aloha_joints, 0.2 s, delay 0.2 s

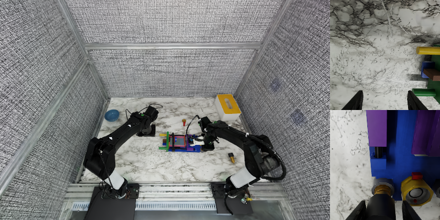R joints 23 92 56 -53 -2 -66, 244 -198 53, 1 3 -100, 100 -3 0, 46. L joints -29 92 72 -58 -8 -28, 300 164 133, 25 1 -97, 0 -100 -1, 54. Camera -138 52 897, 64 0 -77, 0 -100 -1
[-0.507, 1.603, 1.265, -1.016, -0.137, -0.495, 0.57, 0.395, 1.598, 0.971, -0.924, -0.036, -1.147, 0.49]

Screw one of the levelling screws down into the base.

[-0.507, 1.603, 1.265, -1.016, -0.137, -0.495, 0.58, 0.400, 1.595, 0.967, -0.919, -0.044, -1.149, 0.49]
